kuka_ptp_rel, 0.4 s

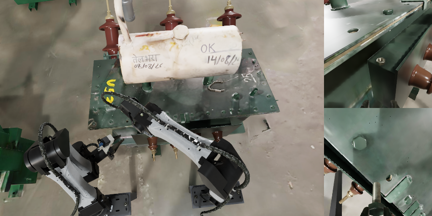R joints 45 106 85 -60 18 -10, 306 -1 66, 32 -11 -94, 75 -58 32, 15. L joints 20 127 12 76 69 40, 275 165 -46, 59 -78 -22, -80 -59 -6, 22. Camera 58 -22 803, 38 -2 -92, -10 -100 -1

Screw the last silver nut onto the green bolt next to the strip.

R: PTP_REL {A1 -1.86, A2 2.10, A3 3.32, A4 -2.91, A5 -0.89, A6 -15.21}
R: GRIP(0.0)
L: GRIP(22.3)
